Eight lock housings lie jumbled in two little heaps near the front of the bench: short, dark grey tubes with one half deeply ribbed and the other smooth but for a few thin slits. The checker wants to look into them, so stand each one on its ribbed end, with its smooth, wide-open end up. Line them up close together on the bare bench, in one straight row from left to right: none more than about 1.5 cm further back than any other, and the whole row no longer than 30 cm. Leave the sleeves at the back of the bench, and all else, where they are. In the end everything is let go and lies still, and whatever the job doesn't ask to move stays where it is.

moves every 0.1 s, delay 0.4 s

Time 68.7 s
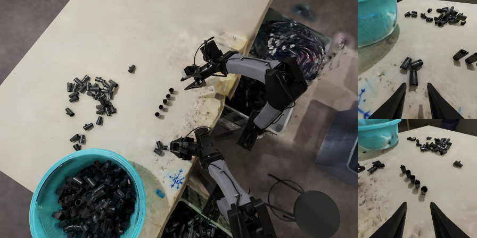C580 R510689325420550467462500593046 L496700252418556510512499599043

L498509490497496504500
L498507491497496504500
L498503495499497504500
L498499500501498503500
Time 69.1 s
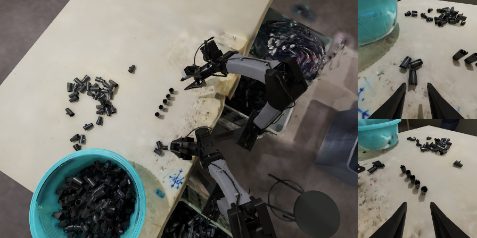C580 R510689325420550467462500593046 L496700252418556510511498599043

L498498501502499502500
L499498501
hold
hold
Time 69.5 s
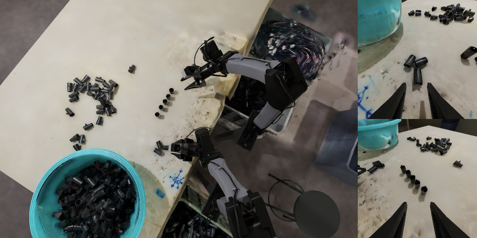C580 R510689325420550467462500593046 L496703249416555505508503600043

hold
L494503504502499500500
L489505507504498501500
L484511508504497501500
